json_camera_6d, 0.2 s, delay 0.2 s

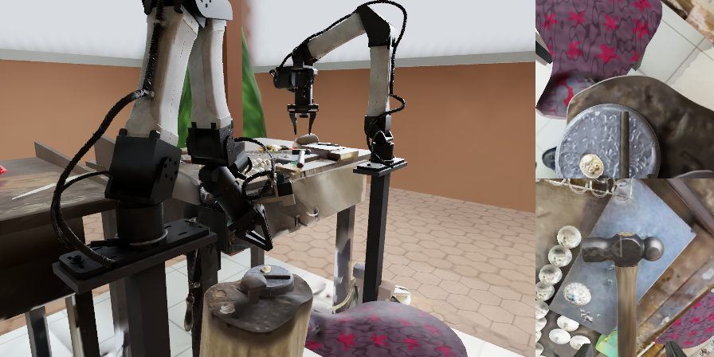R 118 -160 1219, 0 97 23, 99 2 -12, 42. L -1 132 745, 59 79 18, 0 22 -98, 21. Camera 407, 0 -97 -23
{"right": {"position": [0.118, -0.160, 1.219], "rotation": [0.121, -0.229, 0.966, 0.993, 0.024, -0.119], "gripper": 0.042}, "left": {"position": [-0.001, 0.132, 0.745], "rotation": [0.808, -0.575, -0.128, 0.003, 0.221, -0.975], "gripper": 0.021}}

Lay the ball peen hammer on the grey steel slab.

{"done": true}
